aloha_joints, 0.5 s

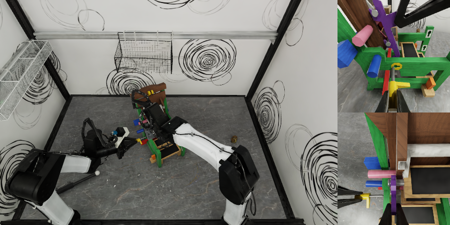R joints 43 104 88 -33 10 12, 376 12 193, 59 31 -74, 46 -89 -1, 5. L joints -14 97 31 44 45 17, 347 98 118, 47 -85 -25, -88 -48 -2, 13. Camera -125 -53 897, 64 -1 -77, -1 -100 1
[-0.249, 1.701, 0.545, 0.763, 0.780, 0.301, 0.14, 0.748, 1.811, 1.529, -0.578, 0.177, 0.206, 0.06]

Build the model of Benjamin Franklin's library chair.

[-0.254, 1.698, 0.537, 0.764, 0.797, 0.300, 0.00, 0.746, 1.810, 1.532, -0.576, 0.177, 0.205, 0.00]
